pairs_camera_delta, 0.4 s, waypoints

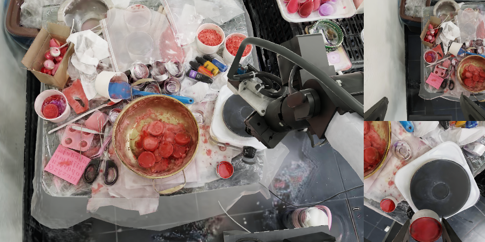R 149 5 607, -21 13 97, 71 -66 24, 37. L -300 -35 373, -7 -19 98, 100 -8 6, 92. Camera 678, 5 -30 -95

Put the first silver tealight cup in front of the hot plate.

R: position x=-73 y=+59 z=-22 rotation rx=-0.3 ry=-1.2 rz=-5.2 grip=-5 | L: position x=+0 y=+0 z=+0 rotation rx=+0.1 ry=+0.0 rz=+0.0
